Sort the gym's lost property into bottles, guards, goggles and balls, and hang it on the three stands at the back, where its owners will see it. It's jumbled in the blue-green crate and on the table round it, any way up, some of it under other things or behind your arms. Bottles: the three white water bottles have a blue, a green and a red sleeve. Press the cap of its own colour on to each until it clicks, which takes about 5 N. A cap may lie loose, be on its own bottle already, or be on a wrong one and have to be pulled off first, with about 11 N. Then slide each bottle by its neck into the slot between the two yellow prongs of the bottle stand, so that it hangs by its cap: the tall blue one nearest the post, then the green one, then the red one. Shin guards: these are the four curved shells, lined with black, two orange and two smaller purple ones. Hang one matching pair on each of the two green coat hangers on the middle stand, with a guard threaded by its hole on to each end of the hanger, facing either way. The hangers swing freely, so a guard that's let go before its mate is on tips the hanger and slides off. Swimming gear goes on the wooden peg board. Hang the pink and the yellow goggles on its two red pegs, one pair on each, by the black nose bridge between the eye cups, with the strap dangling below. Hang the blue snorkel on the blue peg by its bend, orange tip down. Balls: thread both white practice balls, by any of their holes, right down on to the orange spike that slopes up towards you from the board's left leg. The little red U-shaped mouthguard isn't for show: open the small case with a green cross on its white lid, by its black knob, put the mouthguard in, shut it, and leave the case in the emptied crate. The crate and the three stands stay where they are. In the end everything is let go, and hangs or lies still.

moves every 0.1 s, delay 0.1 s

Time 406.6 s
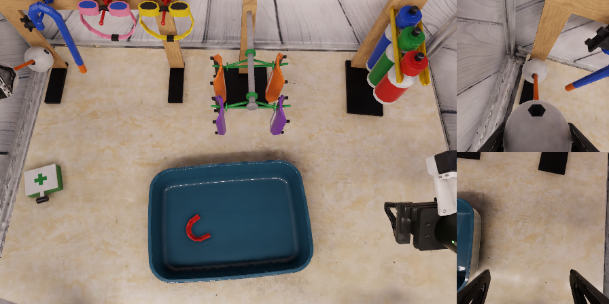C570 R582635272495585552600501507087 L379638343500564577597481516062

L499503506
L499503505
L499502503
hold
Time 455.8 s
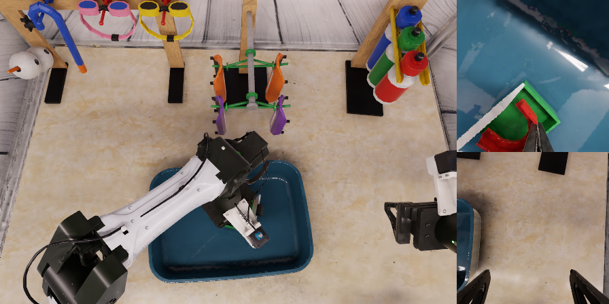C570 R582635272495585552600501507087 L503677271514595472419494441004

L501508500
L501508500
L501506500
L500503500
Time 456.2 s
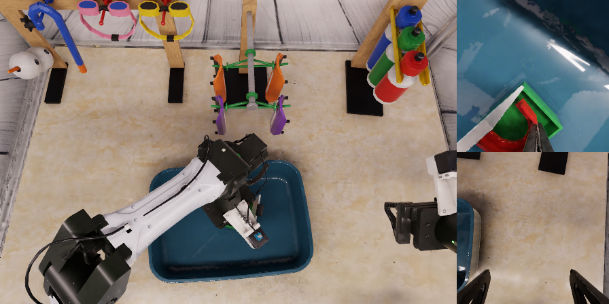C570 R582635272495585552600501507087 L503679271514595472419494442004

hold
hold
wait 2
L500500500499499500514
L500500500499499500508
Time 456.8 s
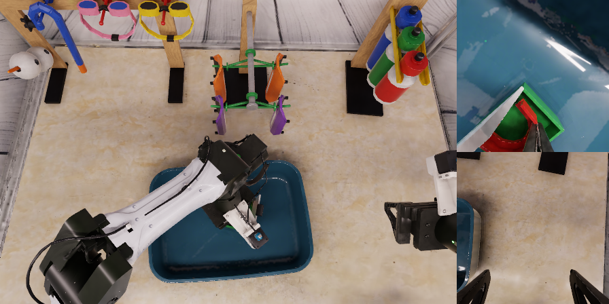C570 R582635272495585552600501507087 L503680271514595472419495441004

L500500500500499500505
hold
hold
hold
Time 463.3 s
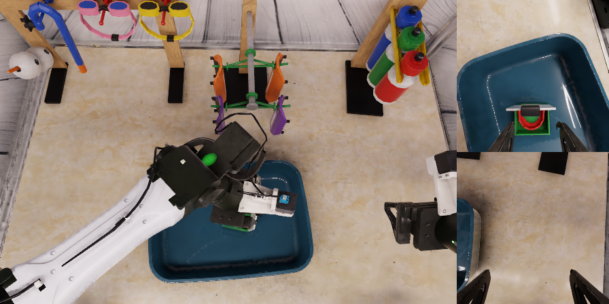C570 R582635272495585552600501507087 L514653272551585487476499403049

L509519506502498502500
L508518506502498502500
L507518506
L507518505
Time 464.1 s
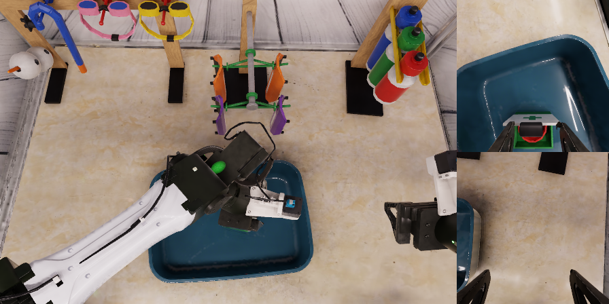C570 R582635272495585552600501507087 L518657271551585488477500403049

L502511505
L502511504
L502511504
L501509504
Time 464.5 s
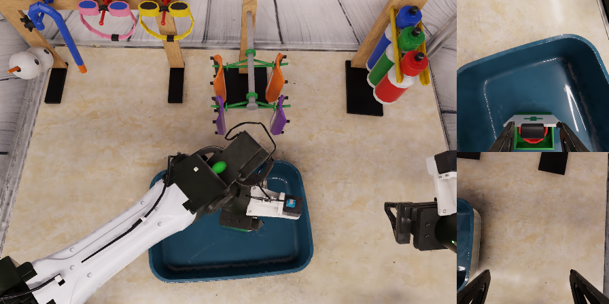C570 R582635272495585552600501507087 L518658272551585489477501403049

L501505503
L500501502
hold
hold
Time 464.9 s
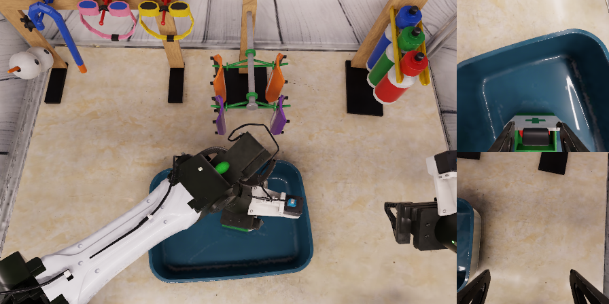C570 R582635272495585552600501507087 L518660273550586489478501402049

hold
hold
L500499500500500500460
L500499500500500500460
L500499500500500500479
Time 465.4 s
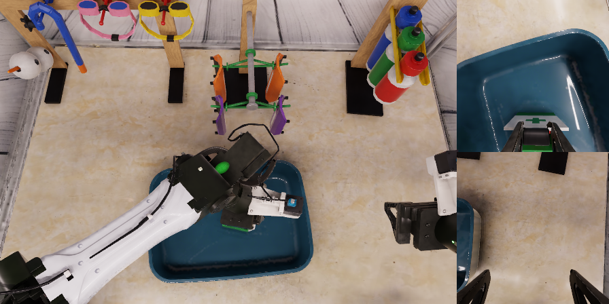C570 R582635272495585552600501507087 L518660273550586490478501402027

L500499500499500500488
L500499500499500500488
L500499500500501500488
L489500503500500500490
L478500506
L468505506
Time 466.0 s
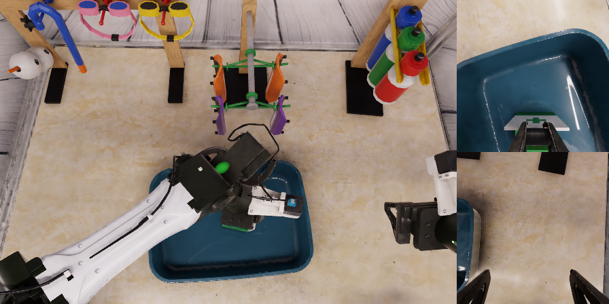C570 R582635272495585552600501507087 L518660273550586489478501402023

L459508507
L457516507
L460522506
L466527504
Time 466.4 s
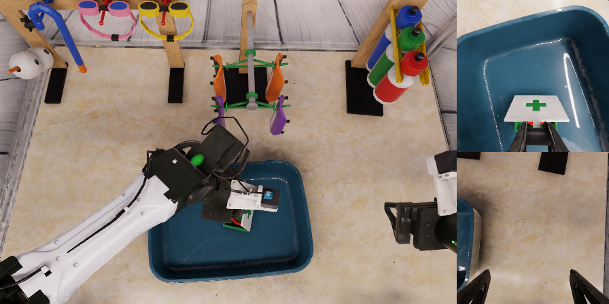C570 R582635272495585552600501507087 L507662275550586489480499402023

L473527503502503500490
L484514501503503498490
L490511501503503497490
L492511501502503497490
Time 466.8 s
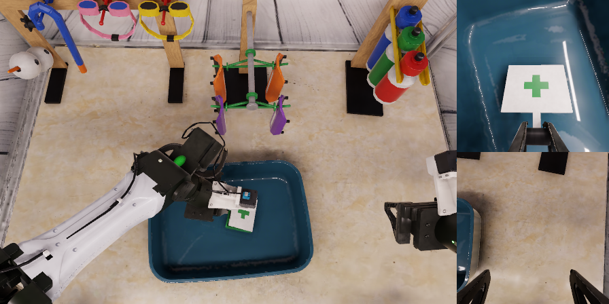C570 R582635272495585552600501507087 L499671277548587488480498402023

L491513501502502497490
L493511501501502497490
L494511500
L496510500
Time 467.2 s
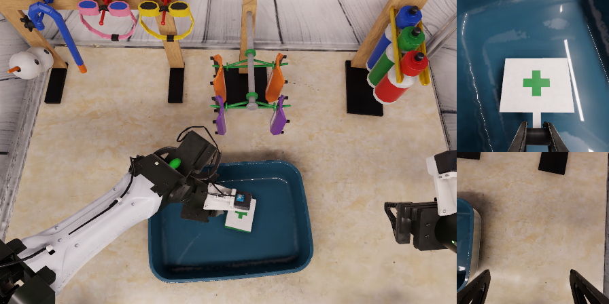C570 R582635272495585552600501507087 L497675277549587489479500402023

L497511499
L497512499
L497512499
L497512499
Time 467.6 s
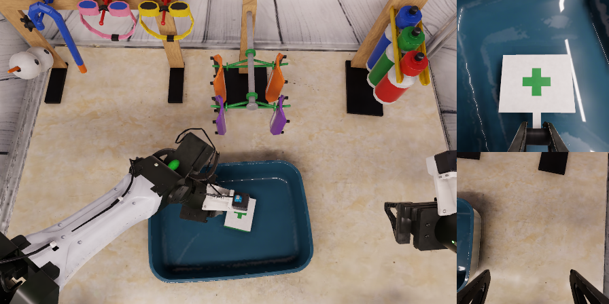C570 R582635272495585552600501507087 L496678277549587489479500402023

L497510499
L498506499
L498504499
L498503499
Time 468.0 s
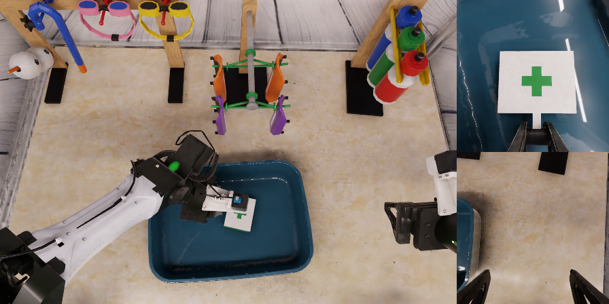C570 R582635272495585552600501507087 L496680277549587489479500402023

L498503499
L498503499
L498503499
L498502499
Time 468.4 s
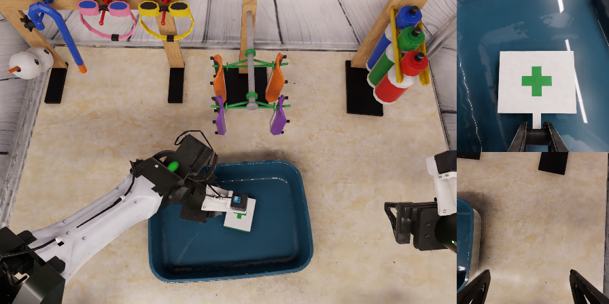C570 R582635272495585552600501507087 L496680278550586489478500402023

L499501498
L499501498
L499501498
hold
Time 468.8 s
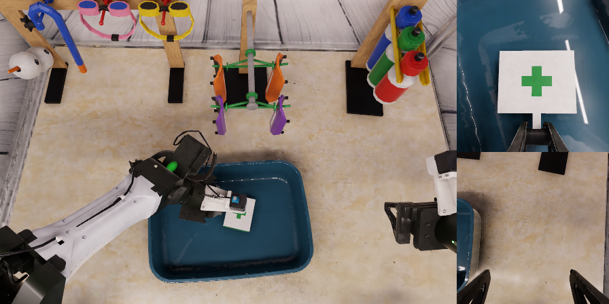C570 R582635272495585552600501507087 L496680278551586489478500402023

hold
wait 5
L499500499500500501520
L499500499500500501520
L500499500500500500515
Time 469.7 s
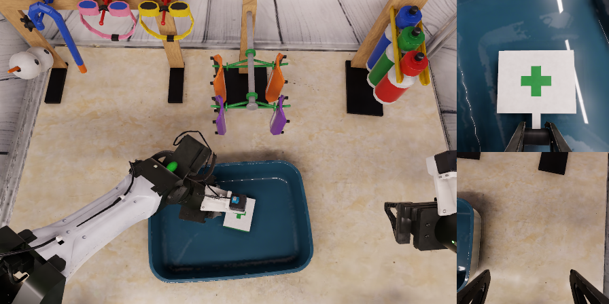C570 R582635272495585552600501507087 L495681277550586489478500403034

L501498502
L502498502
L502498502
L497490503
L492482504
L486471505
L483459508
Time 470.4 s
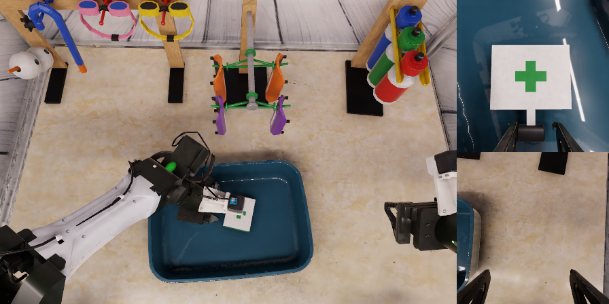C570 R582635272495585552600501507087 L493681277549586487478498403042

L476447512504495498500
L469441514503492499500
L463446513502485500500
L460454511500481502500
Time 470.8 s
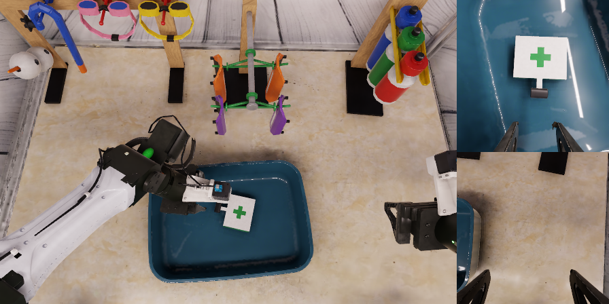C570 R582635272495585552600501507087 L486668281550586492484500401042

L460464507499478503500
L461469507499475503500
L462472508499474503500
L462474507500473503500
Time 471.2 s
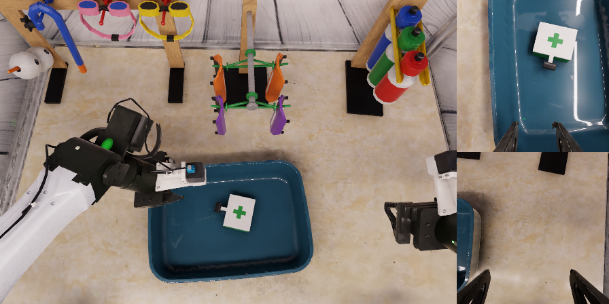C570 R582635272495585552600501507087 L474658285549587502505500400042

L462477504499472502500
L462480502499472502500
L462481500499471502500
L462482500499471501500
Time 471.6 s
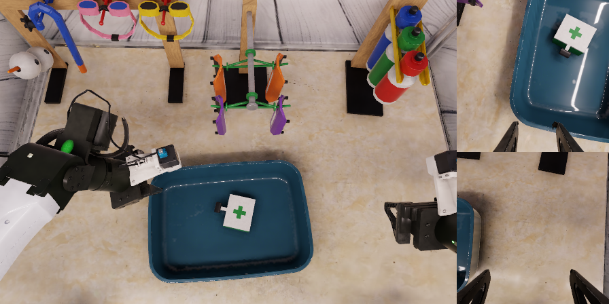C570 R582635272495585552600501507087 L463651287545588514530500405042

L463482498500471501500
L463482497500471501500
L463483496500472500500
L463483495500471500500
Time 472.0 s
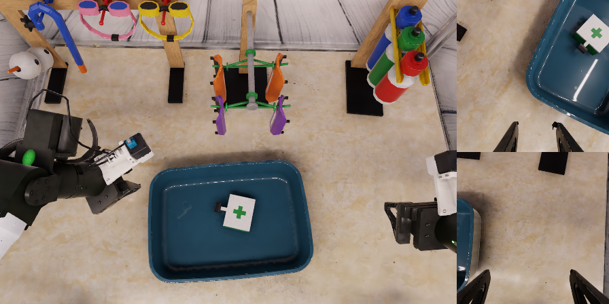C570 R582635272495585552600501507087 L452646287539588525554500416042

L463485494501471500500
L465485492501471499500
L465485491502471499500
L465485491502471499500
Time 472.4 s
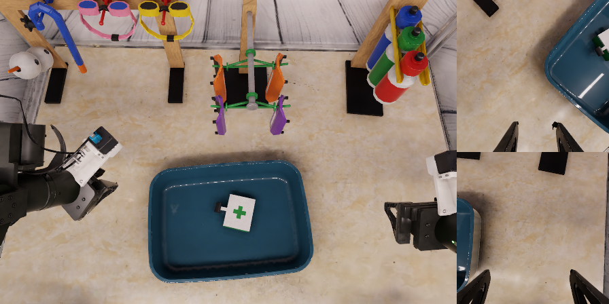C570 R582635272495585552600501507087 L441642285532588535574500433042

L466486489502471499500
L466487489502472498500
L476491492502479499500
L478492492502480499500
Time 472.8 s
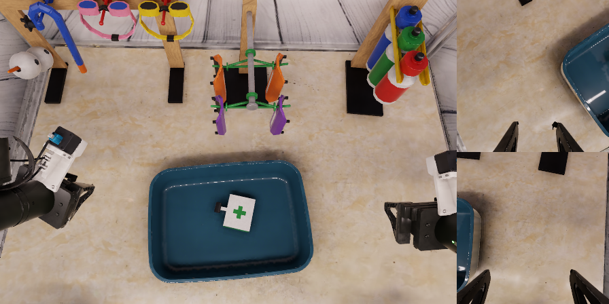C570 R582635272495585552600501507087 L431638282523587544589500454042

L481493492502482499500
L479492492502481499500
L483492494503485500500
L486493495503487500500
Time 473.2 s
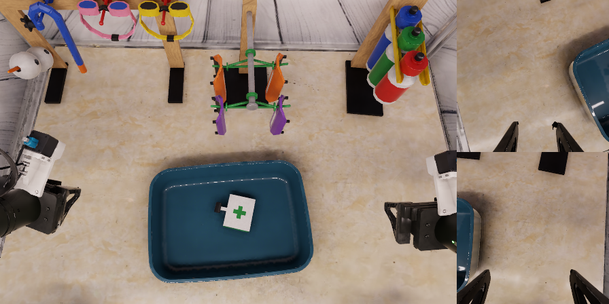C570 R582635272495585552600501507087 L427636280517587547595498469042

L487495496503488500500
L486495496503488500500
L487494496503488500500
L487494496503489500500
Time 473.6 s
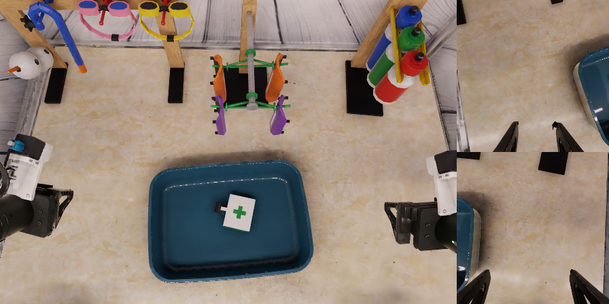C570 R582635272495585552600501507087 L424636278514586549597498477042

L487493496503489500500
L488494496503490500500
L491495498502493501500
L494496499502495501500
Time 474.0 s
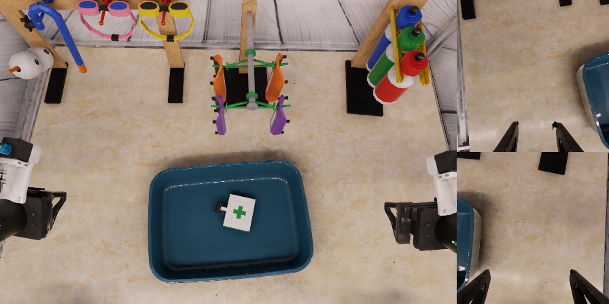C570 R582635272495585552600501507087 L421635277511586550599497484042

L495497501502496501500
L495496501503496501500
L495496501503496501500
L495496502503497501500
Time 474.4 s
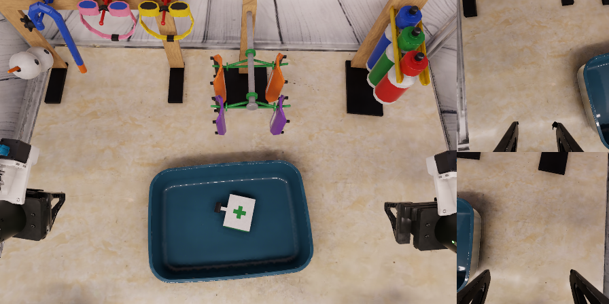C570 R582635272495585552600501507087 L421635276510586550599497486042

L496496503502498501500
L498497503
L499498503
L500498503
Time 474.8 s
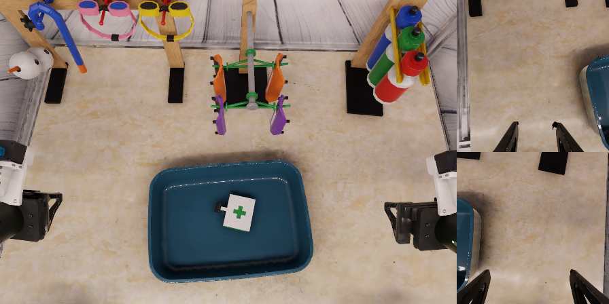C570 R582635272495585552600501507087 L420634276508585551599498488042

L500498503
L500499502
hold
hold
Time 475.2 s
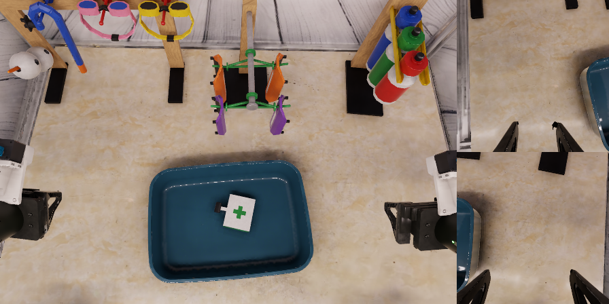C570 R582635272495585552600501507087 L420634277508585552599498488042

hold
hold
hold
hold
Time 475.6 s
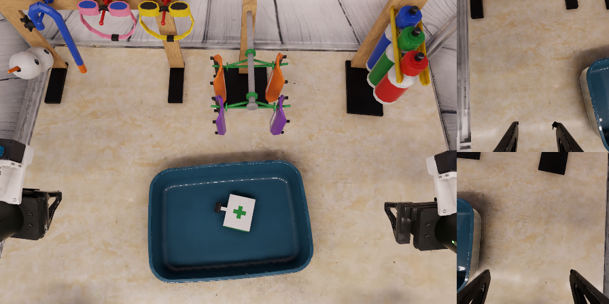C570 R582635272495585552600501507087 L420634277508585552599498488042

hold
hold
hold
hold
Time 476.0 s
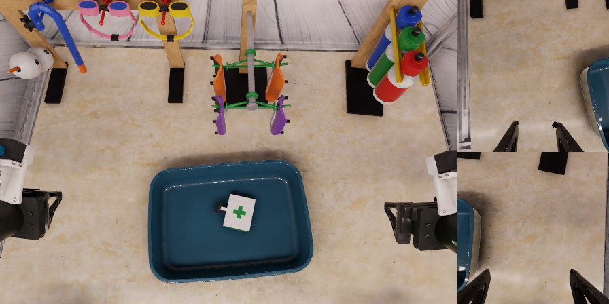C570 R582635272495585552600501507087 L420634277508585552599498488042

hold
hold
hold
hold
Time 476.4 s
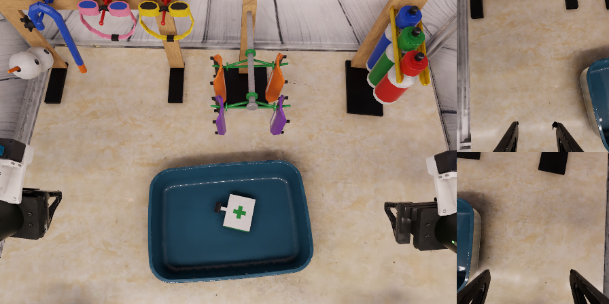C570 R582635272495585552600501507087 L420634277508585552599498488042

done
